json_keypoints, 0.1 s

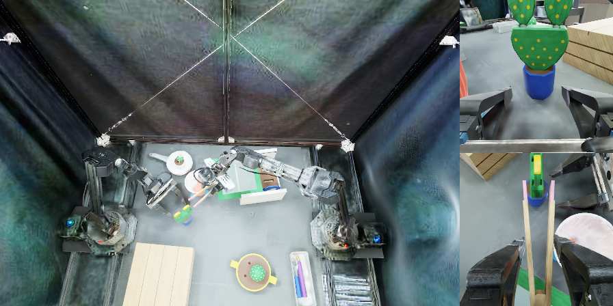R 132 68 158, -43 50 -75, 75 66 1, 31. L 86 194 40, -64 -75 -20, -76 65 -1, 65. Camera -210 -10 1220, 43 -1 -90, 2 -100 2
{"right": {"points": [183.9, 7.5, 247.6, 113.2, 51.4, 157.5, 151.5, 84.7, 158.0]}, "left": {"points": [162.2, 283.6, 64.1, 53.6, 221.6, 40.0, 118.1, 166.4, 40.9]}}

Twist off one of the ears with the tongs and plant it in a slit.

{"right": {"points": [183.9, 7.5, 247.5, 114.5, 52.5, 157.4, 150.2, 83.6, 157.9]}, "left": {"points": [151.2, 273.9, 60.9, 41.9, 213.0, 37.0, 106.7, 156.8, 37.5]}}
